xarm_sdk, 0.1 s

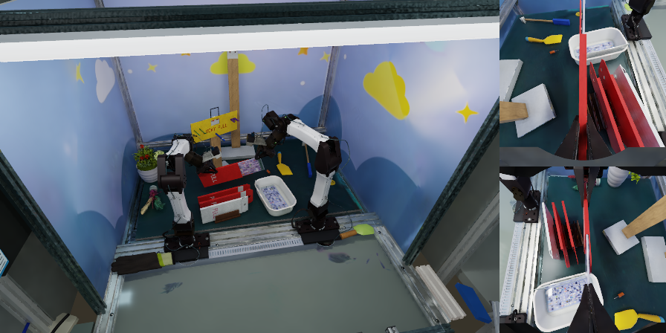R 254 -57 258, 7 59 -80, 100 -3 7, 1. L 264 149 191, 2 -73 -68, -100 3 -6, 9. Camera -795 143 1051, 77 -12 -62, -15 -99 0
right.set_servo_cartesian([254.0, -56.7, 257.7, 175.0, -36.4, 91.4])
right.set_gripper_position(9)
left.set_servo_cartesian([264.3, 148.7, 191.4, -175.2, -46.8, -95.1])
left.set_gripper_position(82)

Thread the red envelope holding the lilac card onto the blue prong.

right.set_servo_cartesian([254.1, -57.4, 258.3, 174.9, -36.4, 91.6])
right.set_gripper_position(0)
left.set_servo_cartesian([261.9, 156.9, 184.3, -177.1, -36.2, -91.9])
left.set_gripper_position(53)
